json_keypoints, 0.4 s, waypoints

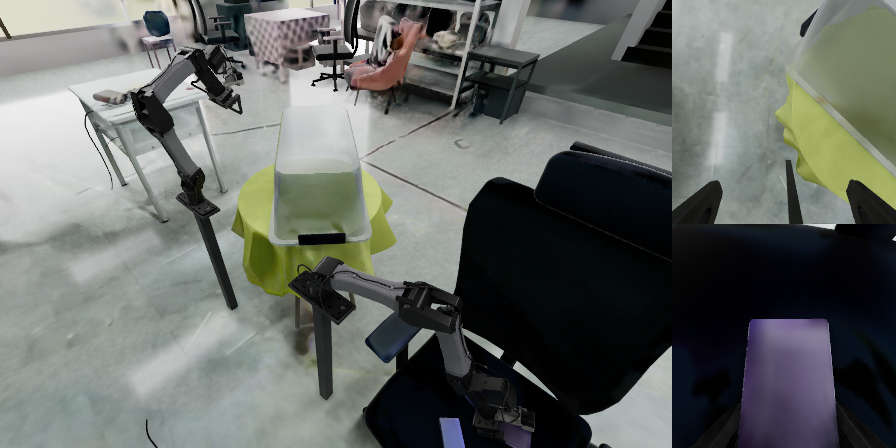R 128 -933 -230, 17 -64 -75, -97 -24 -2, 64. L 276 388 308, 49 -2 -87, -1 -100 1, 92. Camera -433 -795 820, 57 50 -65, 66 -75 0
{"right": {"points": [107.1, -856.3, -140.4, 168.6, -923.5, -229.1, 87.2, -943.4, -230.8]}, "left": {"points": [217.3, 390.1, 412.6, 275.0, 332.1, 308.5, 276.2, 444.1, 307.0]}}

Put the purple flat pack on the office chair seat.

{"right": {"points": [101.0, -858.9, -149.2, 146.6, -934.8, -235.5, 87.9, -946.5, -235.5]}, "left": {"points": [217.2, 390.1, 412.7, 275.0, 332.0, 308.6, 276.2, 444.0, 307.1]}}
